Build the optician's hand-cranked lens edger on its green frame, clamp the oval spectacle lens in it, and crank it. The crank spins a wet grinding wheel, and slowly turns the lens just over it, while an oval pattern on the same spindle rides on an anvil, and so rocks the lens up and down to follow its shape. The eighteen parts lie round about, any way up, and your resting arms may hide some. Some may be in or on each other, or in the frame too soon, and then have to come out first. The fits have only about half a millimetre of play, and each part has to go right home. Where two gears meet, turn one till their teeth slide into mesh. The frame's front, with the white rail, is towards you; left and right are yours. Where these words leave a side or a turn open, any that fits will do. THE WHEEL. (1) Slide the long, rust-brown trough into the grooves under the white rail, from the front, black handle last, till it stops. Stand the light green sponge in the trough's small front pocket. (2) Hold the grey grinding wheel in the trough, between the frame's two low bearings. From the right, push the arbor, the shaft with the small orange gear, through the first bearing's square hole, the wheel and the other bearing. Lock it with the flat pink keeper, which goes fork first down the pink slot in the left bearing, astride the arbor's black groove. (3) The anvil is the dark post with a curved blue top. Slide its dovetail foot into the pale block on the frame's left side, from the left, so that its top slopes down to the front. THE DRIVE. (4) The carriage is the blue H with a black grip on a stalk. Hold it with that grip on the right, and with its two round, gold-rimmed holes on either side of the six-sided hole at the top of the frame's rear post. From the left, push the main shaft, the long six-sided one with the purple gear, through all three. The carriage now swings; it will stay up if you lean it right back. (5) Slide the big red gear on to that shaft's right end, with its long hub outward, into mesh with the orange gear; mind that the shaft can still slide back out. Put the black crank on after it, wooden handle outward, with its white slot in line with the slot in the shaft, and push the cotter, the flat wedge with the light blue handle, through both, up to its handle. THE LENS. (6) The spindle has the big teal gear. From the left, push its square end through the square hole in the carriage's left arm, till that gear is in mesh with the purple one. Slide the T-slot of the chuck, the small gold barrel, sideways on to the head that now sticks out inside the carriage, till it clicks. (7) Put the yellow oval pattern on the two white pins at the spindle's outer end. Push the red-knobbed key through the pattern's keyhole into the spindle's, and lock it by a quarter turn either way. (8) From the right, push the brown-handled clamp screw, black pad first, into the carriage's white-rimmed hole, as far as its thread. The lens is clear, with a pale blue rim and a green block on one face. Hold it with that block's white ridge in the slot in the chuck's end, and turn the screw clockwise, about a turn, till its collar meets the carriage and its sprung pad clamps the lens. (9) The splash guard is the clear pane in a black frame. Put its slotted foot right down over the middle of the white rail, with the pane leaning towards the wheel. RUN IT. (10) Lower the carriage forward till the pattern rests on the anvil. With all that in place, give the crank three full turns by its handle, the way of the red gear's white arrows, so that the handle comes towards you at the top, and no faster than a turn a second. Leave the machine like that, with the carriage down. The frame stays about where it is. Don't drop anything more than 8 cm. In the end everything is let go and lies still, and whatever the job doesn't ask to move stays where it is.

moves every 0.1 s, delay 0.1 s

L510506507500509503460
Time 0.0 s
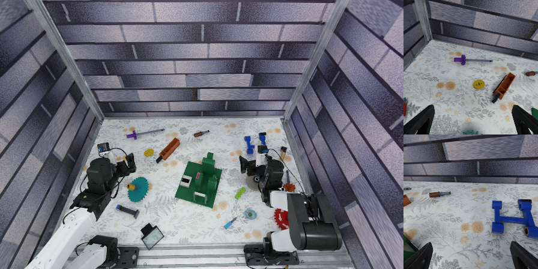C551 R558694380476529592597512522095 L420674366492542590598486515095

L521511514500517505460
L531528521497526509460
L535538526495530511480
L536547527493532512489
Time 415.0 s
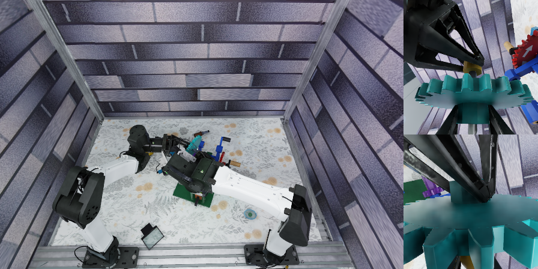C551 R504660357516552584548421540026 L494657364600496496505595532036

R485508493494493505490 L500501503
R484508488494493505490
R482508484495493505490
R481507482495494504490
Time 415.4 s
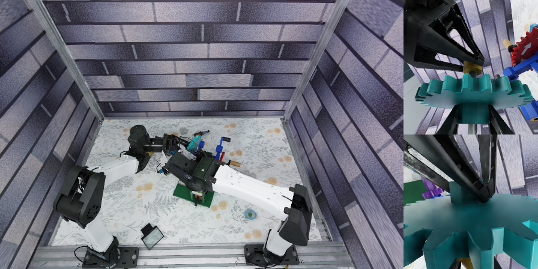C551 R504661358515552584548422540026 L494657365600496498505595531036

R479507481495493504490
R477507479495493504490
R476507478495492504490
R476507480494492504490
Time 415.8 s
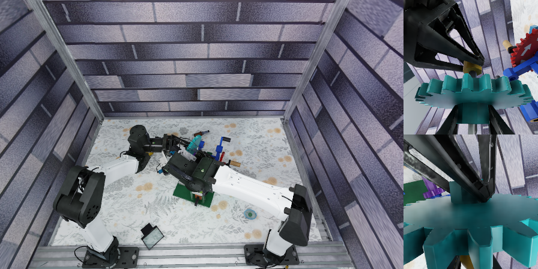C551 R504661357515552584548422540026 L494657364600496496505595531036

R477507481494492504490 L500499502
R477507482494492504490 L501499503
R477507483494492504490 L500499503
R477507483494492504490 L500499503
R477506483494492504490 L500499503
R477507483494492504490 L500499503
R477506483495492504490 L500499503
R477508483492490503490 L500499503
R477509483489487502490 L500499503
R479509483487489503490 L500499503
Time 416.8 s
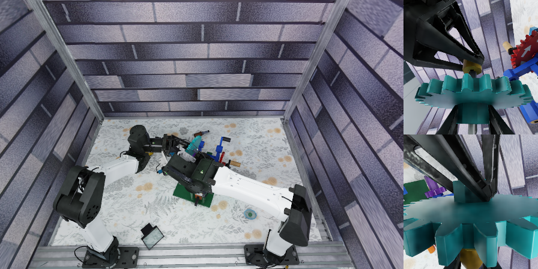C551 R503661356515553584547422541026 L494657364600496496505595531036

R480508483486491504490 L500498503
R483505485489494504490 L500497497
R488501491494498503490 L501500487501507501490
R489499493500500503490 L501503483500509501490
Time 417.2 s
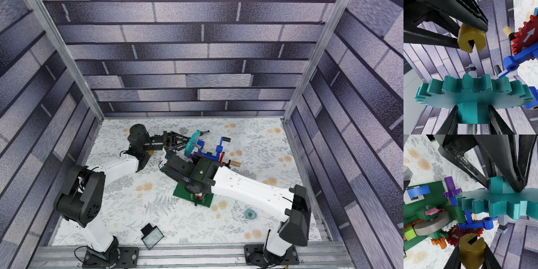C551 R499663352507562578547429552026 L494656370600495506503595531036

R487497494504500503490 L501503482500509502490
R487497493505498502490 L501503483500509501490
R489498495506497501490 L501503485500508501490
R493500496504497501490 L500502488500506501490
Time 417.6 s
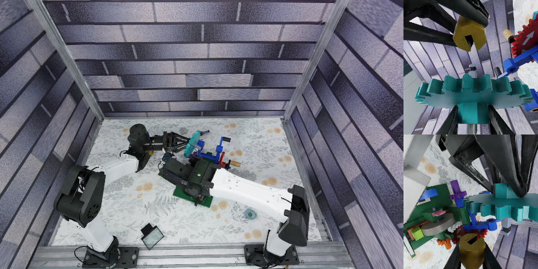C551 R495664350504561579548430552026 L494656368600495502504595531036

R497500496502496501490 L499502492500503501490
R500496495500497501490 L499502495
R501494493498498501490 L499501497
R500492493497501501490
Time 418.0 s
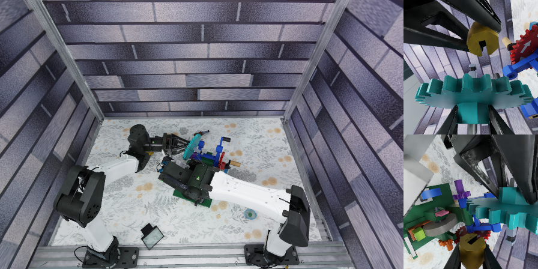C551 R495666349503562579546429554026 L494657366600496499504595530036

R500492492497503501490
R496489493499504500490
R493493493501504498490
R491498493502502496490
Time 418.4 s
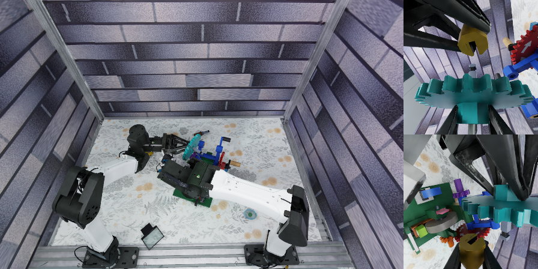C551 R495664348504563577548431554026 L493657365600496499504595531036

R493499494503500496490
R496496495504499497490
R496494496505497498490
R497495496504499500490
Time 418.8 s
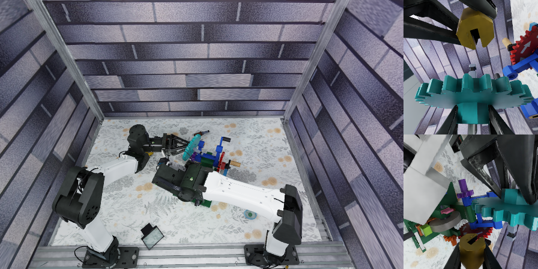C551 R493665346505563578546429554026 L493657365600496499504595531036

R498496497502500502490
R499495498502501503490
R498495497502501503490
R497495496502500502490
